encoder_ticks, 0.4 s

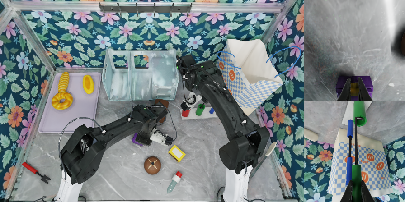R joints 21 119 124 -87 40 -101, 428 -253 228, 33 -57 -75, 86 50 0, 14. L joints -45 122 95 -59 3 64, 293 9 34, 1 -3 -100, -94 35 -2, 13. Camera -5 -2 853, 53 -1 -85, 0 -100 1
2291,3396,3454,1063,2508,897,14,1535,3437,3127,1380,2079,2780,13

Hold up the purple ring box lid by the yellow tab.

2298,3387,3425,1104,2566,878,0,1538,3445,3142,1367,2100,2775,0
